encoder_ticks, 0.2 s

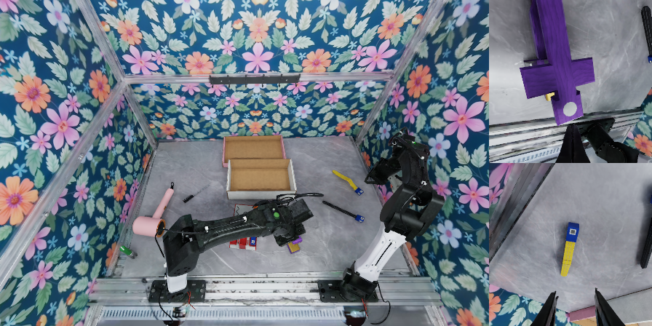R joints -28 117 110 -73 -13 108, 401 -474 134, 21 13 -97, -71 70 -6, 38. L joints -69 106 89 -47 2 -86, 160 -115 134, 12 -42 -90, 27 -86 43, 0. Camera -107 50 910, 61 1 -79, 0 -100 -2
1725,3381,3299,1215,1900,3278,38,1265,3255,3062,1518,2067,1068,0

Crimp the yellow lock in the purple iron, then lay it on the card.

1715,3409,3280,1244,1896,3359,39,1260,3261,3072,1529,2066,1066,0
